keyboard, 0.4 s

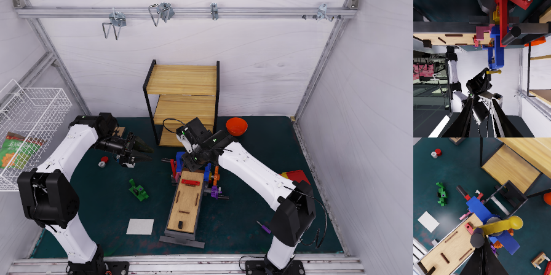R -53 655 461, -33 85 41, 77 -1 63, 0. L -200 615 456, 92 39 -6, 8 -5 100, 31. Camera 873, 0 75 66, 100 0 0

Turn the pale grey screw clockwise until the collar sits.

R> a7 f2 w19
